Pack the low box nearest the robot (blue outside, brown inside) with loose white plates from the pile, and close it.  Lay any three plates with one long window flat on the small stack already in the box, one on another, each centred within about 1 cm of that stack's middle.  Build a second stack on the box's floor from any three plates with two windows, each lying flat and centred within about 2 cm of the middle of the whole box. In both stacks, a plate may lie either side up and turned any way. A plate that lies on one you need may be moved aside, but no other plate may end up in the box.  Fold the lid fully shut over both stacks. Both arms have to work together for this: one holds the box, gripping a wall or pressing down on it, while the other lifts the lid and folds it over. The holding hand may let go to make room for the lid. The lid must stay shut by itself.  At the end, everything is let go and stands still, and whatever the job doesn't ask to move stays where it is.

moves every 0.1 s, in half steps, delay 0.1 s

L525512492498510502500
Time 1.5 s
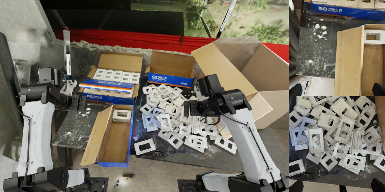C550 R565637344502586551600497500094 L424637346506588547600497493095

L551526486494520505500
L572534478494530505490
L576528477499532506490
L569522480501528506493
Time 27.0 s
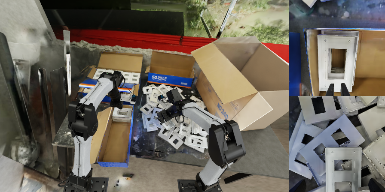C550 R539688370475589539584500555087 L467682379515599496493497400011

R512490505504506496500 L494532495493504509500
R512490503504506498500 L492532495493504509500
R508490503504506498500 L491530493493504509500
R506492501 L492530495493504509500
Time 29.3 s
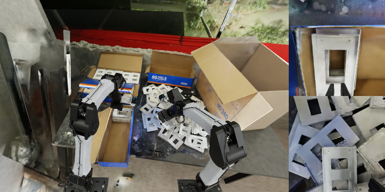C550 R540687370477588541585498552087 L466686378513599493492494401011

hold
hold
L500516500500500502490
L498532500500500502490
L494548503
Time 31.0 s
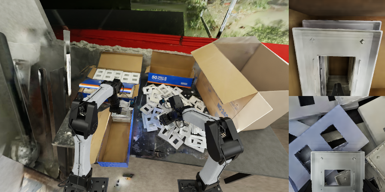C550 R541700372471586542584502555067 L462698379512599493494494400000

R488524497496494502486 L490500503
R488524497496494500486 L490500503
R484482497498494502490 L490452501502496500500
R478440500 L490404501506496497500
R455414490500482502490 L494366499505488494500
R430392482504468504490 L499348492505480488500
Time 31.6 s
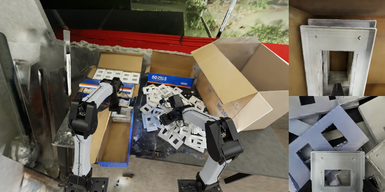C550 R540696372471587541583502556067 L462691381512599495495496400000

R413406467502458502490 L487372471499472488514
R410434458496454498490 L476400452493468487510
R426464458492462497490 L472430450491470489508
R428474458492462497490 L464446457495466488517
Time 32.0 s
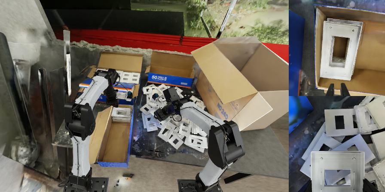C550 R527682369463585538571500570067 L459677378516599496507495400011

R424478460492464497490 L460458459499464486517
R423478465494464497490 L461460463503464486510
R415488465494464499490 L459456469507464485519
R413500463494464499490 L460454473509464487519
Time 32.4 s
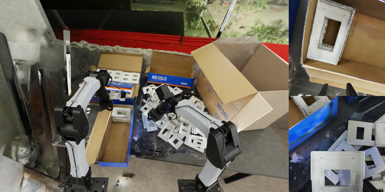C550 R516676365458585532559498581067 L451675371519598495523491403034

R413506463494466497490 L460458473509466487510
R407508464496466498490 L457458472507464487518
R405508464496468498490 L457460470507464485518
R407508468498468498490 L459460469507466485511
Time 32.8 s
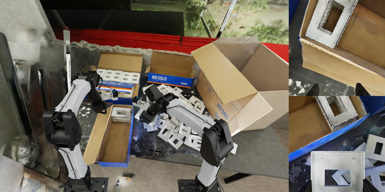C550 R503675360455586525546498589067 L442672365522597499539490409058

R407510466496468498490 L459460469507466487519
R407514466496468498490 L459458469507464487519
R406516462496466498490 L459460467507464485511
R431516470494474499490 L476464476507474487500
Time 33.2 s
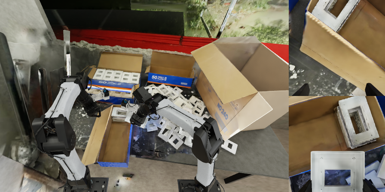C550 R489675356453586520533497594067 L434669360526597503554489417076

R433516468494474499490 L476466476507474487514
R427514466494472497490 L474470474507472487514
R409514464496468498490 L465470467507466487508
R429518466494472499490 L474470476507474489500
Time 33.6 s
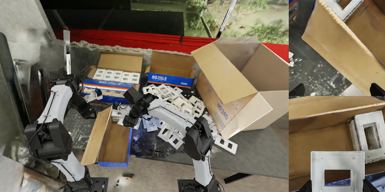C550 R478674354451586515522496597067 L428668356528596507565487425088

R432524460494472497490 L470468475509470489500
R430522460494470495490 L463472469507462485500
R441518471494476497490 L448474458507452483500
R464522475494482497490 L442472457509448485500
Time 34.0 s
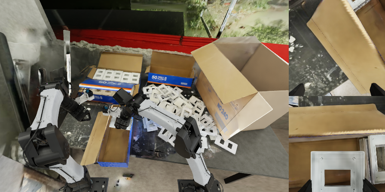C550 R467675351449586510511495599067 L420666351530595513577484439088

R488524475492488495490 L467474471509464487500
R492520483492492497490 L476478476509468489500
R491518487494494499490 L478480480507472489500
R489518489494494499490 L476482478507470489500
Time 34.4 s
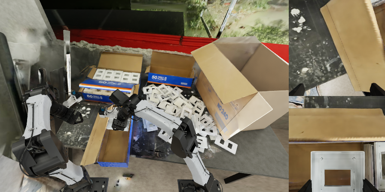C550 R467676349451587508509496600067 L413666345531593519587481454088

R489518489494494499490 L479480484507476491500
R489518489494494499490 L489480485507480491500
R489518489494494499490 L493480489509482491500
R487518489494494499490 L493480489509484493500
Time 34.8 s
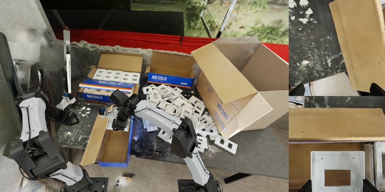C550 R467676349451587507509496600067 L408666343531592522591478464088

R489516493494494501490 L493480489509484493500
R491512493496496500490 L495480490508486495500
R493506493 L495482490508486495500
R494504495 L495480490508486495500
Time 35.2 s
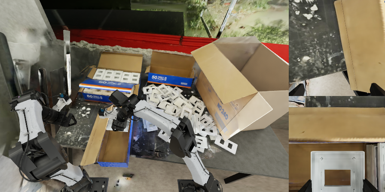C550 R467677348451587505508498600067 L406666341531592525593477470088

R494504495 L499480494508488495500
R494504495 L504480498508492497500
R494504495 L508480499508496497500
R495504494 L508480499510496497500
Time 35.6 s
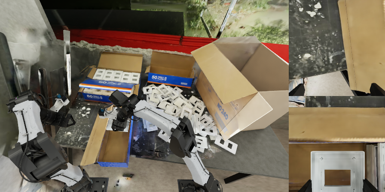C550 R467677348451587505508498600067 L405666340531592525593476474088

R495504494 L510480499510496497500
R494504495 L508480499508496497500
R494504495 L508480499508498497500
R495504494 L508482501508498499500
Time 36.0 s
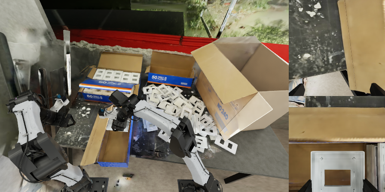C550 R467677348451587505508498600067 L405665340531591526593476474088

R495504494 L508480501508498499500
R494504495 L506480501508498499500
R494504495 L508480501508498499500
R495506494 L506480501508498499500
R495504494 L506480501508498499500
R495504494 L506480501508498499500
R495506494 L506480501508498499500
R494504495 L506480501508498499500
R495504494 L506482501508498499500
R495504494 L504486502506498499500
R495506494 L502492502
R495504494 L500496502
